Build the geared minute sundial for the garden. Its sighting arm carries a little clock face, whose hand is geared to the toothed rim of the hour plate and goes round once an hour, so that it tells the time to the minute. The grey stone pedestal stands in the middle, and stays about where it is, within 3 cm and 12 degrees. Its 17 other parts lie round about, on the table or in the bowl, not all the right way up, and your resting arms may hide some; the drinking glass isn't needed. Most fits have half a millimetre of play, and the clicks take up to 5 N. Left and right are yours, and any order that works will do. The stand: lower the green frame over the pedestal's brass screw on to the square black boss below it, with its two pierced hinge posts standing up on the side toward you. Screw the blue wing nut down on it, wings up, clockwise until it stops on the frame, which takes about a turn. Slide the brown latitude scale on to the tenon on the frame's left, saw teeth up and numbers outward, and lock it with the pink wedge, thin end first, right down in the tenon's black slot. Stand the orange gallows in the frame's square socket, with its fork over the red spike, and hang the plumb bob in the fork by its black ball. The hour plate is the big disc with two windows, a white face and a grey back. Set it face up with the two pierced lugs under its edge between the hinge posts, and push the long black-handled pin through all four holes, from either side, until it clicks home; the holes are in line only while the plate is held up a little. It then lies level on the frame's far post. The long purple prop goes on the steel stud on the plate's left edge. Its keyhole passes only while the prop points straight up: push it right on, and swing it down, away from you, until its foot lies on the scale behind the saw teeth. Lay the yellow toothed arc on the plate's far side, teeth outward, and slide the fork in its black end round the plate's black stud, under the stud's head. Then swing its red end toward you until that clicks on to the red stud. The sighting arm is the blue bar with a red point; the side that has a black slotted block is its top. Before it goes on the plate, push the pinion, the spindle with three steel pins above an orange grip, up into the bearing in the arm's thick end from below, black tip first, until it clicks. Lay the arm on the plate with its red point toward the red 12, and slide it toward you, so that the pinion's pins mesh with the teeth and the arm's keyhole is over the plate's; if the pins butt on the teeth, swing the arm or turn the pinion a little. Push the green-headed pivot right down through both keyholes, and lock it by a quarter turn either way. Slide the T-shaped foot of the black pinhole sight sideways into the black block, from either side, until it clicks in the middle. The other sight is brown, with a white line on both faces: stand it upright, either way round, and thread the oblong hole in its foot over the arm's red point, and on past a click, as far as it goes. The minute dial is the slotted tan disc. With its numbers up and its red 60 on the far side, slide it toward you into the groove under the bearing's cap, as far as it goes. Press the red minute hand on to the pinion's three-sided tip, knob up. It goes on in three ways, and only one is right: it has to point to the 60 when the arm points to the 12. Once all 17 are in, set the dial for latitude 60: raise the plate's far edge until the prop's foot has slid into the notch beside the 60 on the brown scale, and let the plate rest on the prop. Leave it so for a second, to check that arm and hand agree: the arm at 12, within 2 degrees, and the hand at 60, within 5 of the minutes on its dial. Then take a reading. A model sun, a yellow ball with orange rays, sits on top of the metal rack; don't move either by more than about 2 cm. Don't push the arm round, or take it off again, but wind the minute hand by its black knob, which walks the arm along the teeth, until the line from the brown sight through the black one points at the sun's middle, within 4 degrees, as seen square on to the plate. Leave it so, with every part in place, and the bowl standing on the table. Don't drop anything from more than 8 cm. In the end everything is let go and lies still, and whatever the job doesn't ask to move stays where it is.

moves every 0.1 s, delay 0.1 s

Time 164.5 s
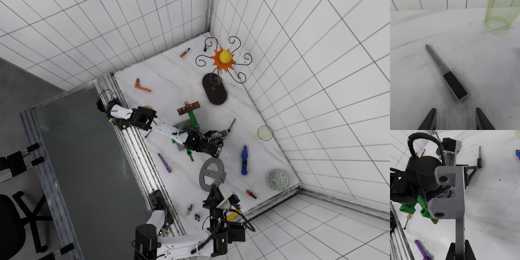C580 R525699221502550587576556467009 L541738284575555538544501410040

R498498500 L501498499
R498499500 L501498499
R498499500
R498499500
R498499500
hold
R499498500
R499498500
R499498500
hold
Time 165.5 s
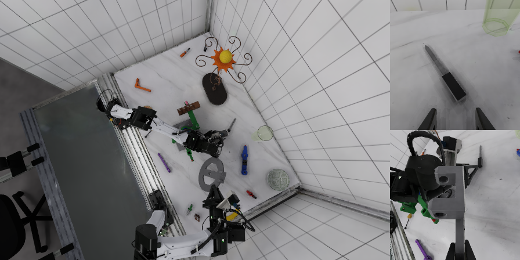C580 R525699221501550587576556467009 L541738284575555537545500410040

L506502501500502499500
L512504502499503497500
L515509506500502498500
L515511507500502500500
L512510506
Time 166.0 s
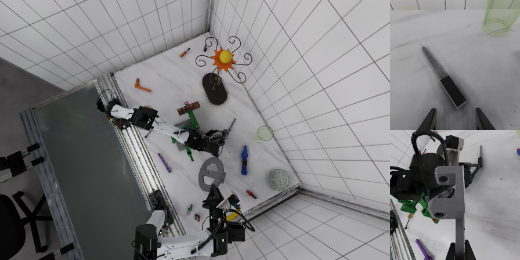C580 R524699221501550587576556467009 L545741286576555536544498410040

L509507504501501501500
L507506503
L507505502
L506507503
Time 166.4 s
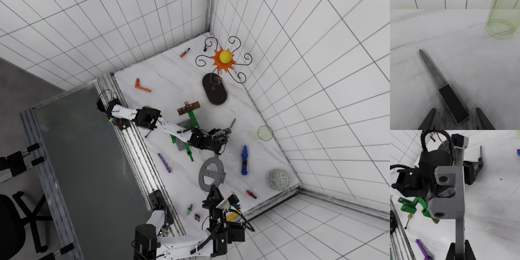C580 R524699221501550587576556467009 L547742287576554536544497410040

L504507504
L504506504
L504505503
L503503502
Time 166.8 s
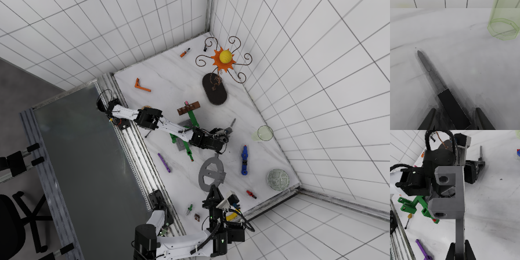C580 R524699221501550587576556467009 L549743288576555536544498410040

L501503501
L500503501
L500503501
L500503501
L500503501
L500503501
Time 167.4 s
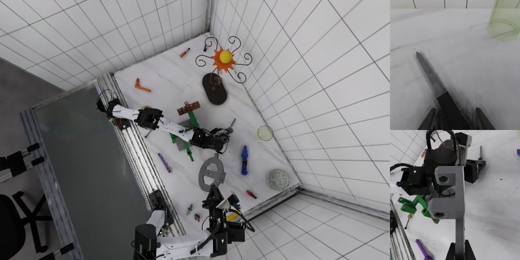C580 R524699221501550587576556467009 L549744288576555536544498410040

L500503501
hold
hold
hold
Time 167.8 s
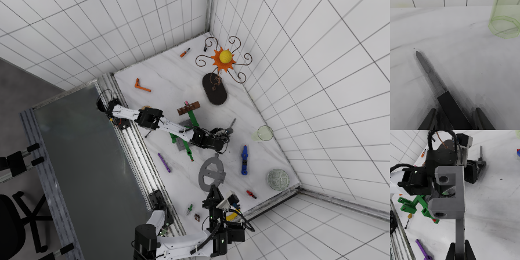C580 R524699221501550587576556467009 L549744289575555536543500410040

L500499499500500499460
L500499499500500499460
L500499499500500499482
L500499500500499499486
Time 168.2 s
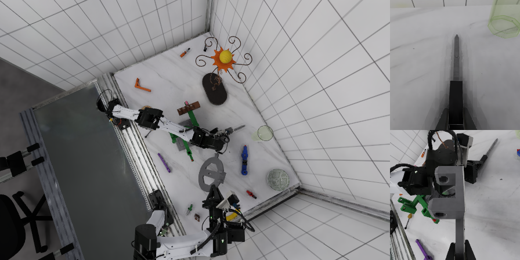C580 R524699221501550587576556467009 L549744288575555536543500410015

L500499500500499499486
L500499500500499499486
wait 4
L500484499500500500490
L499469499
L499467499500501501490
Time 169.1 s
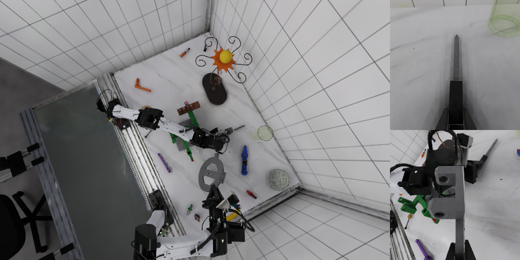C580 R524699221501550587576556467009 L549744289575556536543501410015

R501494505497496493492 L494456500498503501490
R502489509495493486492 L488445501497505501490
R503489508495493486492 L489444501496505499490
R502493509493493485492 L487435504495506497490
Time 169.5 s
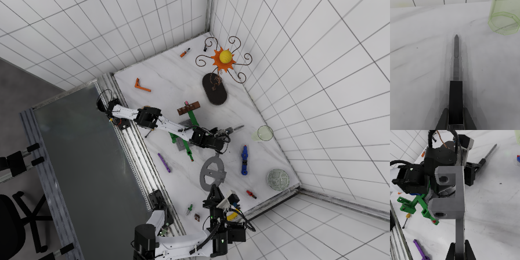C580 R525695223502550587582549470009 L546739289573560534541502409015

R503499508492493485492 L486434506494508496490
R504501510492493484492 L481438507493509497490
R505504512492492482492 L478439509492510497490
R505505512492491480492 L475439509492511497490
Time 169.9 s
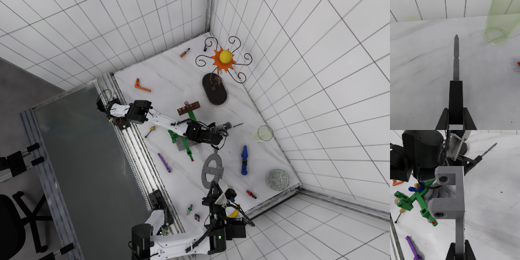C580 R524694226501552585589538475009 L541726292574561527536498407015

R505508513492491480492 L473442508492511497490
R505509513492492480492 L471446508492512497490
R506509513493492480492 L467451508492513499490
R506510512493493480492 L464456509492513500490
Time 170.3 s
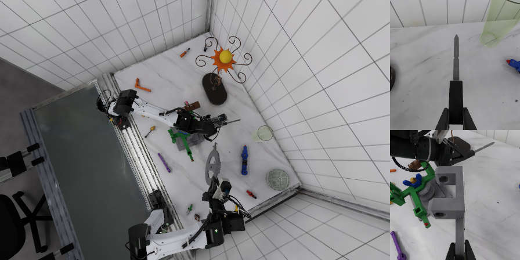C580 R524693232502555583597521484009 L532715296576563517528492404015

R507510512494493480492 L462457510491514501490
R506510513494493480492 L460459510491514501490
R507509514494493479492 L459461509491515501490
R507508514495494479492 L457463508491515501490
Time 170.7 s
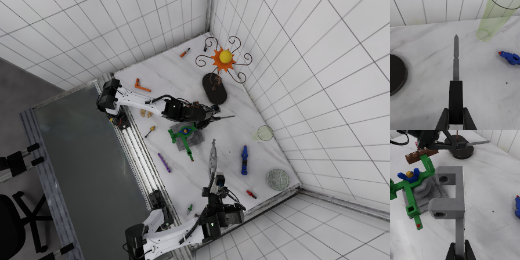C580 R523694237503557582600504493009 L522705302575566505520485403015

R507507514495494479492 L456466507491516501490
R507506514496495479492 L454468507491516501490
R509505509496497483492 L465476501493513500490
R509505509497497483492 L464477500493513500490
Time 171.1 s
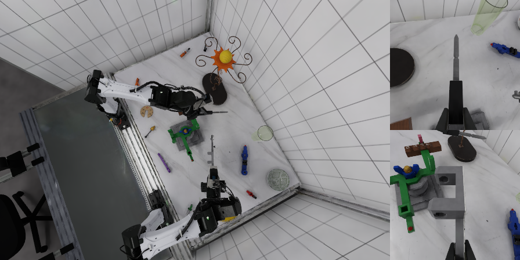C580 R522694241505557582599489502009 L511697309574567493512478403015

R509504511497497482492 L461479501492515501490
R506505514498496480492 L454477505491516501490
R507504511498498484492 L463477504493512500490
R509504510498498483492 L462476500492514499490
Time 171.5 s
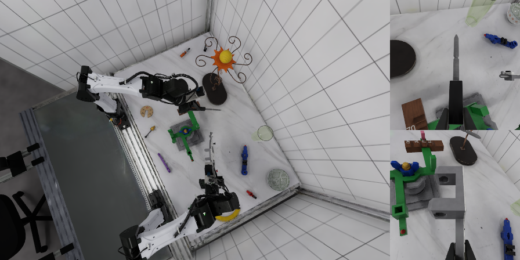C580 R521694245506556582597478508009 L502693314571568483505472404015

R510504512498498482492 L458480499491515500490
R508506516498497481492 L451481502490517501490
R508505512498498484492 L460483501492513500490
R508500511500499482492 L459482498492515498490
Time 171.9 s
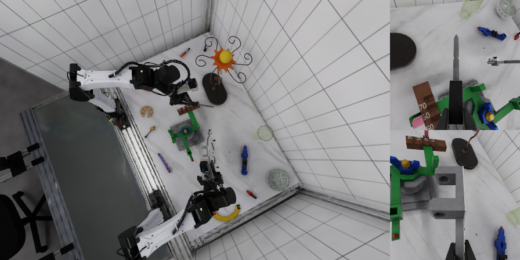C580 R520695249507556583594467514009 L493689319568568474498465406015

R507496511501499480492 L456484498491516499490
R504494515501498477492 L449484502489517499490
R506494512501499481492 L459485499491514498490
R508494512502499480492 L460484497492514496490
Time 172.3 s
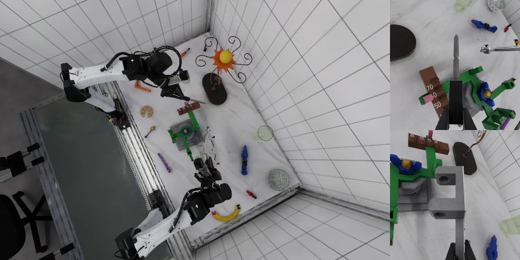C580 R517694253510553584587455518009 L483687325565567464492459409015

R507496513502499479492 L460483499492515495490
R505496516502498478492 L458482505492514495490
R502493519504498476492 L463493510493511496490
R502490520505498473492 L469502507494511496490
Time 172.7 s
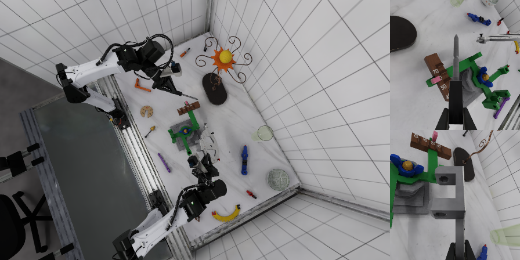C580 R515694257511550586579444523009 L474687331563565457487455412015

R504491516505500476492 L477505501495510496490
R503487518507499474492 L484505494495508497490
R501485519508499471492 L490502487494507498490
R495483521510499469492 L492496485494506497490
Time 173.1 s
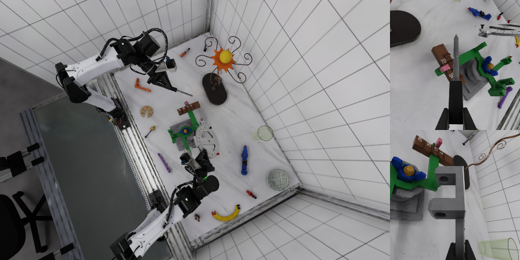C580 R510693262512544589567430526009 L470690335561565455483456412015

R492480522512499468492 L494494486494505497490
R492477520515500467492 L494495487494504497490
R492474519517500467492 L494495487494504498490
R490473516519501467492 L494495487494504498490
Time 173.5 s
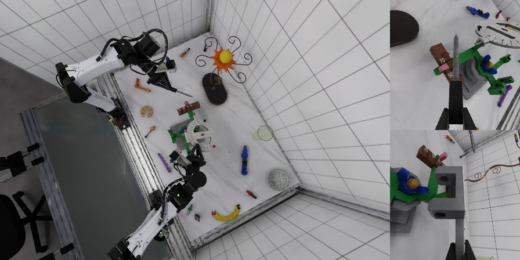C580 R501693268512534593546415525009 L470690335561565455481456412015

R487469514521502467492 L494495487494504498490
R484468511523503468492 L494494487494504498490
R482466508526503468492 L494494487494504498490
R483474505526504471492 L494495489495503498490
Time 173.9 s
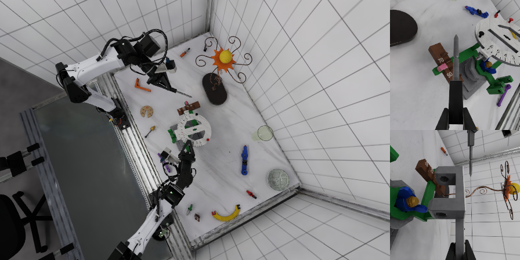C580 R491693272509519598523404516009 L469690334561564453480455413015

R483482502526504474492 L495495490495503498490
R490492501522505480492 L495495491495502498490
R498497501517507486492 L495495491495502498490
R505495499515508490492 L495496491496502498490
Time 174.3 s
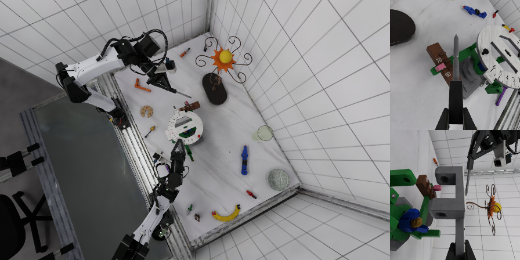C580 R482699273505507600508401507009 L469690334561564453480454413015

R507488498514509491492 L496495491496502498490
R508488498512508493492 L496495492496502498490
R509490498509508495492 L496494492496502498490
R510493498507508496492 L496494492496502498490
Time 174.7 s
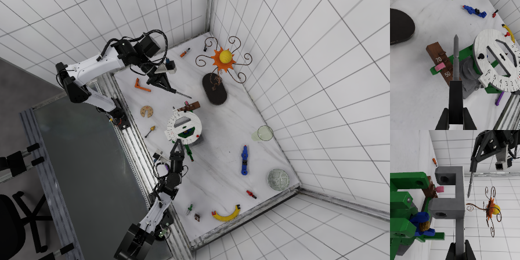C580 R481701273505503600504400503009 L469690334561564452480454413015

R510496497506508497492 L496494492496502498490
R510498498506508497492 L496494492496502498490
R510499498505508497492 L496494492496502498490
R510498498505508497492 L496495493497502498490
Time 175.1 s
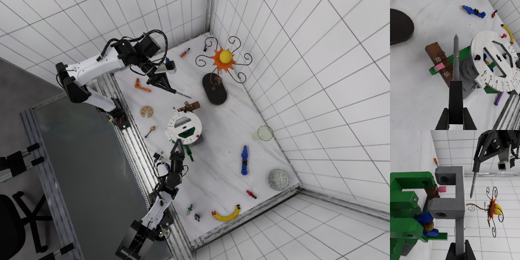C580 R481704274505505600505400505009 L469689333561563451479453414015

R509496497506507497492 L497496495
R509493497506507497492 L497497496
R509492497506507497492 L498497497
R509489497507508497492 L498497498
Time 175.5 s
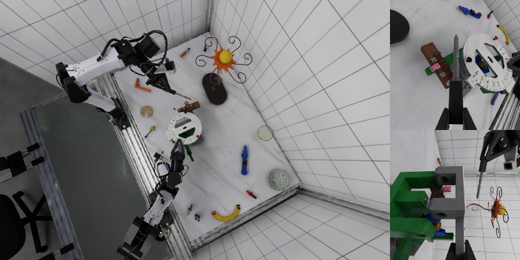C580 R481706274505506600505400506009 L469689332560561449478451415015

R510489497507508497492 L498496498
R510489497507508497492 L498496498
R509489497507507497492 L498496498
R509490497506507497492 L498496498
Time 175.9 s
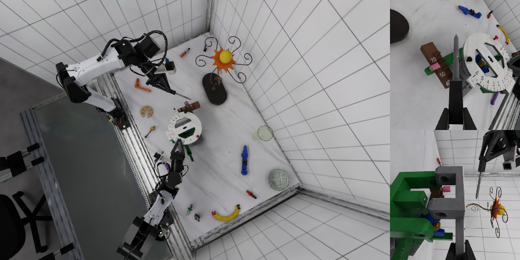C580 R481705274505506600505400505009 L469689332560561449478451415015

R509490497506507497492 L498496498
R509490497506508497492 L498496499
R510490497506508497492 L498498499
R510490497506508497492
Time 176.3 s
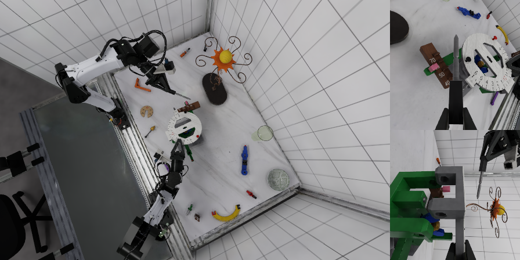C580 R481705274505505600504400505009 L468688332561561449477452415015

R509490497506507497492
R509490497506507497492
R509490497506507497492
R509490497506508497492
R510490497506508497492
